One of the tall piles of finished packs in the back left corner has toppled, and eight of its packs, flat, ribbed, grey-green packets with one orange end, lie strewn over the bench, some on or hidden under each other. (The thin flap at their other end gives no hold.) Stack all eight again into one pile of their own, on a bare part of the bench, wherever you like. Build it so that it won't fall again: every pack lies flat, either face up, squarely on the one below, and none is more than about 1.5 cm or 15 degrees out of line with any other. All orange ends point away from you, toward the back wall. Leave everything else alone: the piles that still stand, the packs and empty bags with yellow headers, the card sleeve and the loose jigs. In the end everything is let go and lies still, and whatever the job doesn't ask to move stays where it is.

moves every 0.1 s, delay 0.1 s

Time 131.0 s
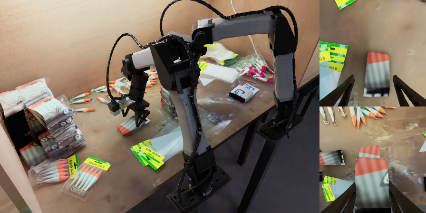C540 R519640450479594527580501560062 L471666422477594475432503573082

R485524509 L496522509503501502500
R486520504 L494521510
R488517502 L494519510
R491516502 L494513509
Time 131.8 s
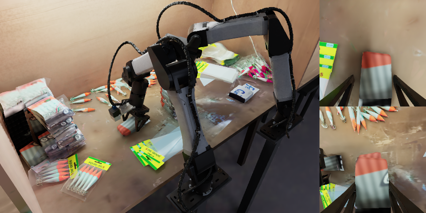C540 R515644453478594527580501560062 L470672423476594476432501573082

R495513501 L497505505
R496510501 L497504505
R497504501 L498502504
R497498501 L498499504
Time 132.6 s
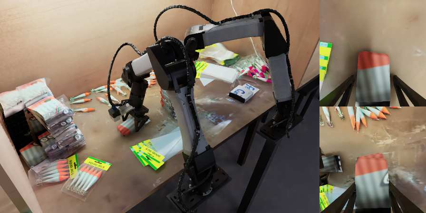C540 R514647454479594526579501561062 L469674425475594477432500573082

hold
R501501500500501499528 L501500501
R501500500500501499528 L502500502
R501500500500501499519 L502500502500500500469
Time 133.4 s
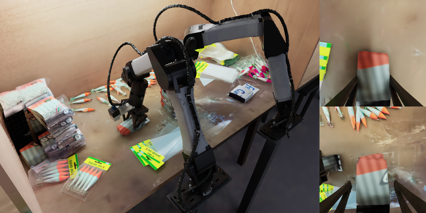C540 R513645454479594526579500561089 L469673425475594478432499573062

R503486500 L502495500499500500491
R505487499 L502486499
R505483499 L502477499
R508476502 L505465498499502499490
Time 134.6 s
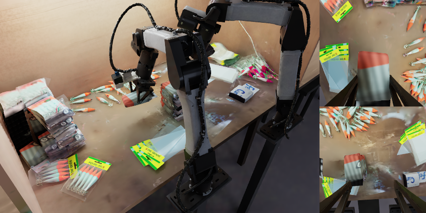C540 R536622466479593530582500557089 L479640432469594489461498592062

R558476519503496502500 L541478507497541500490
R552479516502495501500 L542486510499544500490
R546481512502495501500 L542492512500545500490
R532487506501495500500 L542494517502546500490
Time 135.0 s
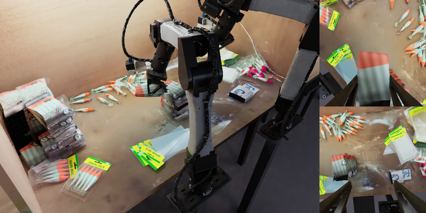C540 R553614474476591534583501556089 L492636435466594499503503600062

R522493501500495500500 L543494521503546500490
R512498497500495499500 L544493522504547499490
R507500495500496500500 L544493523504547499490
R505500494500497500500 L540493520504543499490
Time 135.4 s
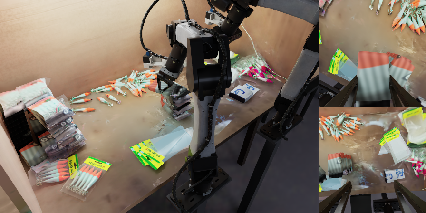C540 R557613476477591533581499558089 L505637441470595511548504588062

R504499495 L537492519505540499490
R504498495 L528492515505530498490
R503498495 L521492511505522498490
R503498496 L512492507505513498490
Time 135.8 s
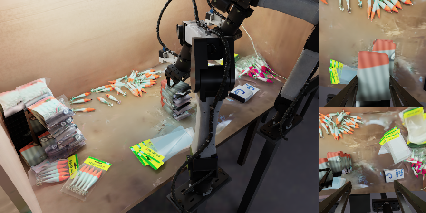C540 R558613475477591533581499559089 L514637445477595520574504567062

R501498497 L508492505505508498490
L506492503506505498490
L505492503506503498490
L505492503506502498490
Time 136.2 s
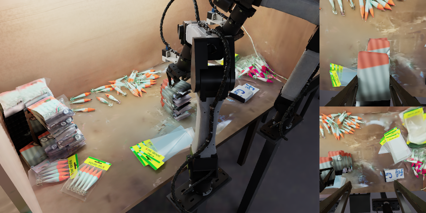C540 R559613474476591533580500560089 L515637446478595521578504563062

L504491503506501498490
L504492502505501499490
L503495502503501499490
L502499501
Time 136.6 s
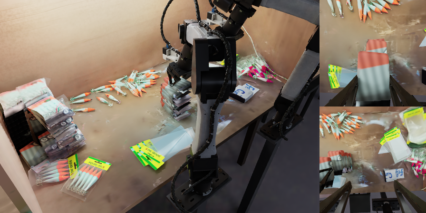C540 R559613474476591533580500560089 L516634446480594526578500562062

hold
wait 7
L496504502
L492508504
L489513512
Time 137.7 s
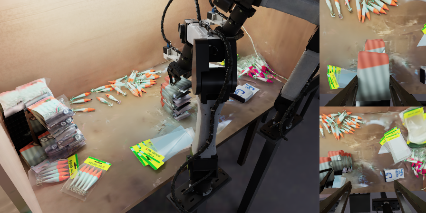C540 R559613474476591533580500560089 L516634447480594526579499561062

L486518519
L488520518
L491517515
L495509512
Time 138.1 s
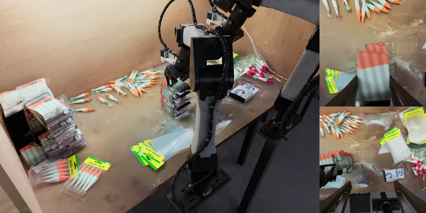C540 R559613474476591533580500560089 L514640450480595525579501561062

L495508511
L496509507
L496509505
L496507503
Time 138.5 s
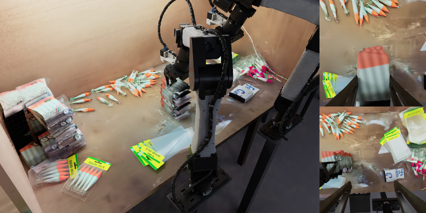C540 R559613474476591533580500560089 L513640452480594527579499561062

L496506502
L496506502
L497506501
L497506501
L499503501
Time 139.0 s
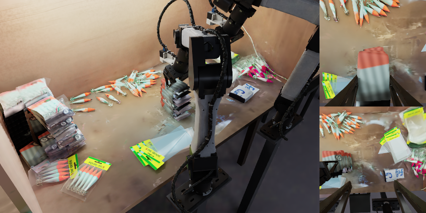C540 R559613474476591533580500560089 L512642452480594526579500561062

hold
hold
hold
hold
L500500500500501500528
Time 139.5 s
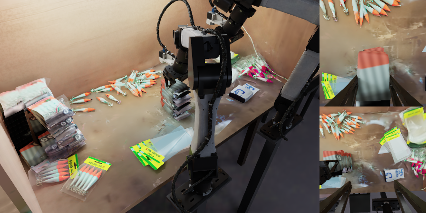C540 R559613474476591533580500560089 L512642453480595526579500561062

L500499500500501500528
L500499500500501500518
hold
L500491500
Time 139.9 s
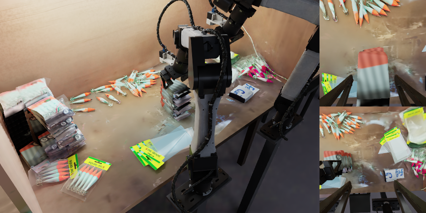C540 R559613474476591533580500560089 L512642453480595526579500561088

L500482499
L500479499
L500480500
L500480497
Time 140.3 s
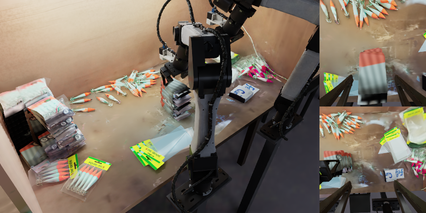C540 R559613474476591533580500560089 L512638454480594527579499561088

L500476496
L495469490499500501500
L492466484
L483467468499499501500
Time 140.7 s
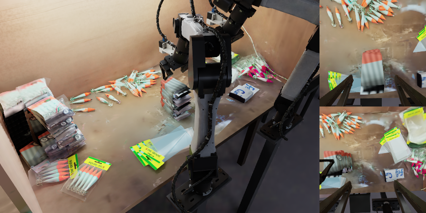C540 R559613474476591533580500560089 L511631453480594527579499561088

L476463457501499502500
L474461451503500503500
L475464449503501503500
L484477460501503502500
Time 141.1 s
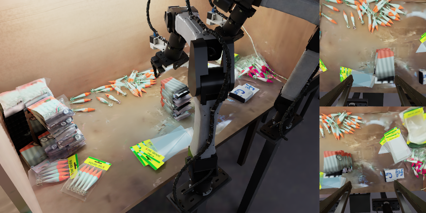C540 R559613474476591533580500560089 L503621443477593529577499563088

L491487471500503501500
L499495484499504500500
L503497490499503500500
L504496493
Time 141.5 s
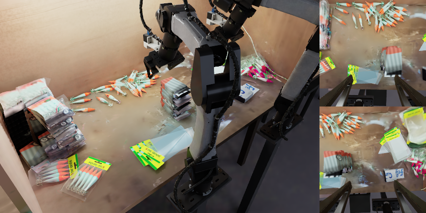C540 R559613474476591533580500560089 L498618436477593530578500562088

L504495494
L504495494
L504495494
L503495495
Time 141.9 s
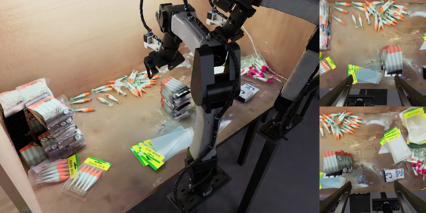C540 R559613474476591533580500560089 L498618435477593529578500562088

L503496496
L502498498
hold
hold
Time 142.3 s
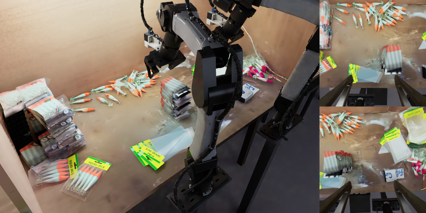C540 R559613474476591533580500560089 L499616434476592530579500562088

hold
hold
hold
hold
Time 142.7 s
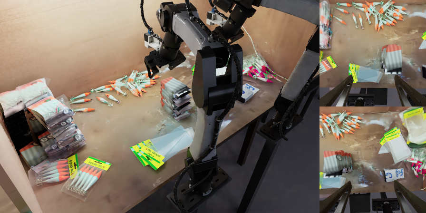C540 R559613474476591533580500560089 L499616434477592530579500562088

hold
hold
hold
hold
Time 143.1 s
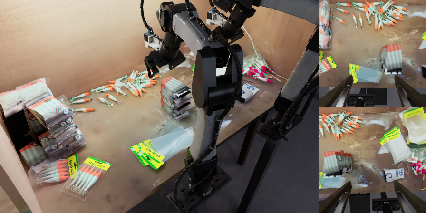C540 R559613474476591533580500560089 L499616434477592530579500562088

hold
hold
hold
hold
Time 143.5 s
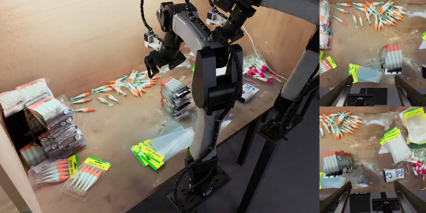C540 R559613474476591533580500560089 L499616434477592530579500562088

done
